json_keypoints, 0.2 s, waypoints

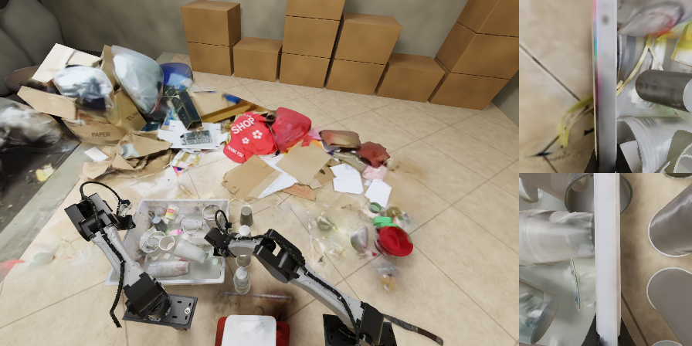R 292 188 118, 36 22 -91, 13 -97 -19, 11. L 351 673 122, 32 -15 -94, 14 -97 20, 12. Camera -114 11 1104, 68 5 -73, 11 -99 3
{"right": {"points": [249.2, 161.6, 227.3, 289.8, 203.6, 121.3, 293.9, 173.1, 115.4]}, "left": {"points": [313.0, 690.7, 234.7, 353.1, 657.4, 125.4, 348.7, 688.5, 119.0]}}

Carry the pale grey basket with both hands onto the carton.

{"right": {"points": [245.0, 161.9, 234.7, 285.7, 223.7, 133.6, 294.7, 153.3, 120.0]}, "left": {"points": [308.8, 691.2, 242.8, 353.6, 638.1, 138.5, 343.8, 707.8, 123.7]}}
